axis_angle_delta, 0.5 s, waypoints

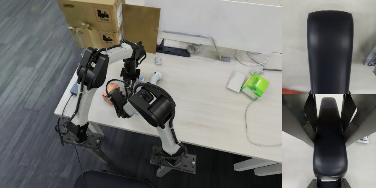R 305 61 14, 83 6 -55, 8 -100 2, 29. L 359 65 34, -17 -1 -99, 9 -100 0, 26. Camera -165 -112 855, 49 11 -86, 21 -98 0

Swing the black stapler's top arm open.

right position: -0.1 0.1 0.0; rotation: 0.19 0.89 0.41 0.3; gripper: 0.0
left position: 1.0 0.2 5.0; rotation: 0.09 -1.00 0.01 6.6; gripper: 2.5
